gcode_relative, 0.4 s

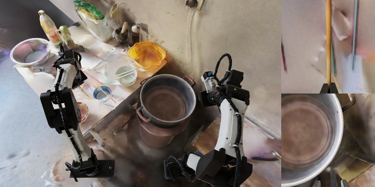R 288 -300 219, 49 10 -87, 20 -98 0, 24. L 429 358 116, 24 24 -94, 70 -72 0, 3. Camera -90 10 877, 52 -1 -86, 0 -100 2

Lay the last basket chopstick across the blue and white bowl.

T1 G91 G1 X0.0 Y0.0 Z0.0 A0.0 B0.0 C0.0 S25.3
T2 G91 G1 X-8.1 Y-46.5 Z-0.9 A-0.3 B-1.6 C0.0 S0.0
